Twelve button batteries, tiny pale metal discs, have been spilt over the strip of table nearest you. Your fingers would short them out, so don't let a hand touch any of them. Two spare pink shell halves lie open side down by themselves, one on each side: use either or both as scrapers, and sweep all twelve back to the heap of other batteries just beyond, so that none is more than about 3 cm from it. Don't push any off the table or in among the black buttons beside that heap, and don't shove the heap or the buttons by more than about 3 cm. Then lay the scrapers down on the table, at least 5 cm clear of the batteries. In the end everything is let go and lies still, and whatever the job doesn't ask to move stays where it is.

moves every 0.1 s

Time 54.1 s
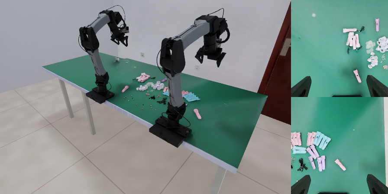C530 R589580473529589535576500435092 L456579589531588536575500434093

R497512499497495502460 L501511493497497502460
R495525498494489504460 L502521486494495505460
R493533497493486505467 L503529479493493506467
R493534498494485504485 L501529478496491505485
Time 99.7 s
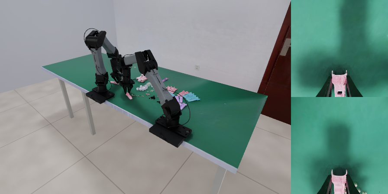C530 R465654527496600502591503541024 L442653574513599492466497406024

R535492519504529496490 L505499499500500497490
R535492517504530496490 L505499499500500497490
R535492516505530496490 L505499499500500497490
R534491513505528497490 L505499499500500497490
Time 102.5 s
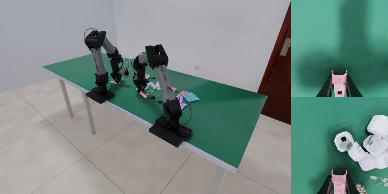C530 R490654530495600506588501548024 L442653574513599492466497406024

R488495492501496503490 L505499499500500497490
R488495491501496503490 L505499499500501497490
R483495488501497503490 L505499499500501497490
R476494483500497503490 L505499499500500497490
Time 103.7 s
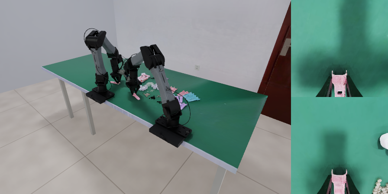C530 R477653523497600509586498551024 L442653574513599492466497406024

R483496485498500505490 L505499499500501497490
R484495486498499505490 L505499499500500497490
R488495489499500504490 L505499499500500497490
R486495488499500504490 L505499499500500497490
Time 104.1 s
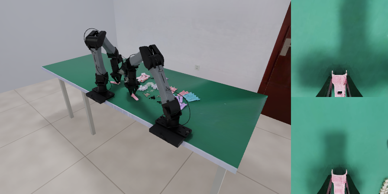C530 R475653522496600509586499550024 L442653574513599492466497406024

R485495487499499504490 L505499499500501497490
R486495487499499504490 L505499499500501497490
R488496489498499504490 L505499499500500497490
R489496490498499505490 L505499499500500497490
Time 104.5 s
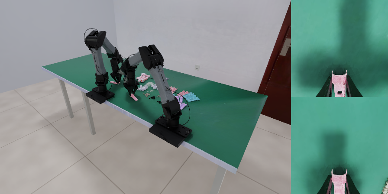C530 R473653521497599510586498550024 L442653574513599492466497406024

R490496490498499505490 L505499499500500497490
R500500500500500500490 L505499499500501497490
L505499499500501497490
L505499499500500497490
L505499499500500497490
L505499499500500497490
L505499499500501497490
L505499499500501497490
L505499499500500497490
L505499499500500497490
L505499499500500497490
L505499499500500497490
L505499499500500497490
R500500500500500500529 L505499499500501497529
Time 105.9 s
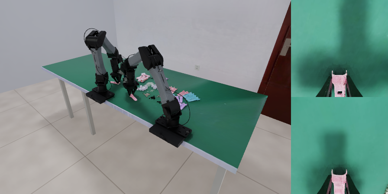C530 R473653520496599509586499550029 L442653574513599492466497406029

R500500500500500500530 L505499499500501497529
R500500500500500500517 L504498499499501497517
L504498499
L504498500
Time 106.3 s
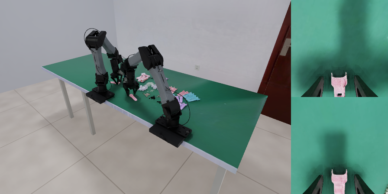C530 R473653520496599509586499550052 L442654574514599491466496406051

L503497501
R497484503502500502500 L504485505503500497500
R495468507504500503500 L506473510506500497500
R495454507505500503508 L506458511506500496509
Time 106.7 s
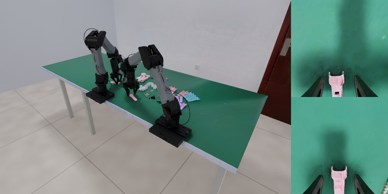C530 R473652519497600508586498550054 L442651573514599490466495406054

R493442508506500504508 L507447514507500496509
R495430507506500505537 L507439513507501496536
R495422507507500505533 L506434510507500496533
R495428507507500505515 L505434509507500496515
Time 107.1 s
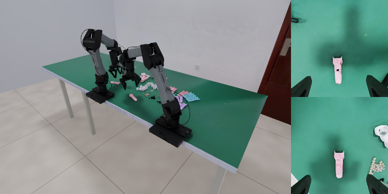C530 R473636520498600507586498551091 L442635574514599491466496406091

R496438506505500504500 L505437508507500496500
R497458505504500503500 L505456508506500496500
R496475506504500503500 L504474507506500497500
R498489503 L503485503504500497500
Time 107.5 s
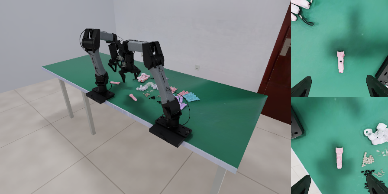C530 R472625521496599509586499551091 L443625575515599493466499406091

R499493501 L502486502504500498500
R499493502 L502487502504500498500
R499493502 L502487502504500498500
R499493502 L502487502504501498500
R499493502 L502486502504501498500
R499493502 L502486502504501498500
